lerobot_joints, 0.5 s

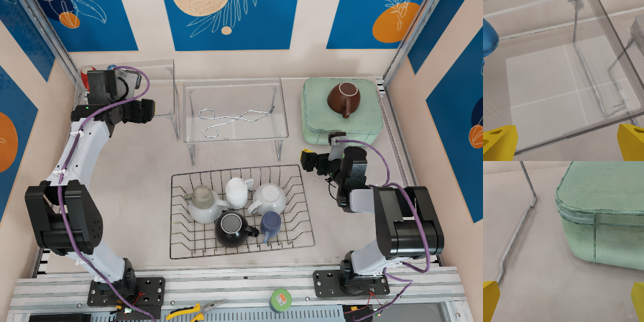R joints 0 88 23 40 -15 4, 381 -265 82, 87 25 -42, 19 -97 -17, 93. L joints 1 96 83 -30 8 10, 475 280 218, 71 -14 -69, -22 -97 -4, 71. Camera -144 2 964, 49 -2 -87, -4 -100 0
{"right_j1.pos": -0.5, "right_j2.pos": 88.2, "right_j3.pos": 22.9, "right_j4.pos": 40.4, "right_j5.pos": -14.9, "right_j6.pos": 4.0, "right_grip.pos": 100, "left_j1.pos": 0.9, "left_j2.pos": 96.3, "left_j3.pos": 83.0, "left_j4.pos": -30.2, "left_j5.pos": 8.4, "left_j6.pos": 10.1, "left_grip.pos": 77}

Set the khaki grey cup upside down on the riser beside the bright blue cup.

{"right_j1.pos": -0.5, "right_j2.pos": 88.2, "right_j3.pos": 22.9, "right_j4.pos": 40.4, "right_j5.pos": -14.9, "right_j6.pos": 4.0, "right_grip.pos": 100, "left_j1.pos": -1.2, "left_j2.pos": 71.0, "left_j3.pos": 54.9, "left_j4.pos": -36.0, "left_j5.pos": 35.0, "left_j6.pos": 34.5, "left_grip.pos": 89}
